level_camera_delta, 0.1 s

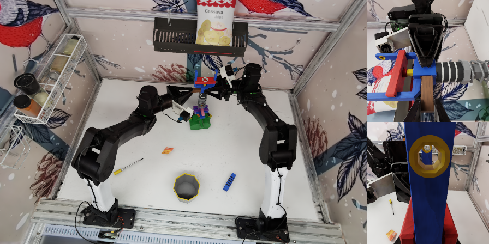R 106 656 574, -100 1 -5, -5 -1 100, 32. L 35 657 555, 88 0 48, -1 100 1, 14. Camera 935, 1 85 53, 100 -1 0

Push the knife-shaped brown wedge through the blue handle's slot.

R488503498500498500468 L504498498500501500486
